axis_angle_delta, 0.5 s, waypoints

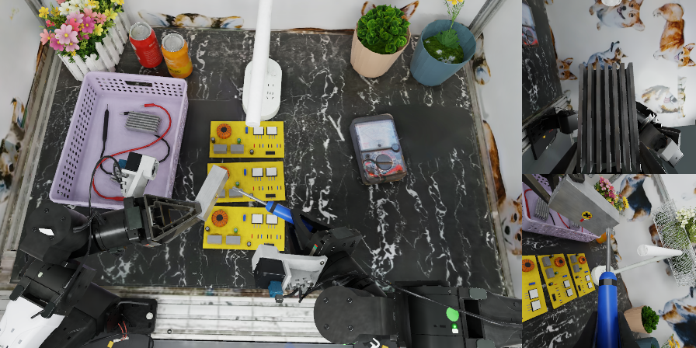R 136 -61 332, 76 52 -38, 58 -29 77, 17. L 151 92 314, 25 -97 4, -10 1 99, 44. Camera -2 -3 895, 35 -1 -94, 2 -100 2

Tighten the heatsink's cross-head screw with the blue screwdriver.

right position: -0.1 1.9 -1.3; rotation: -0.32 0.00 0.95 3.2; gripper: 0.0
left gripper: 0.0
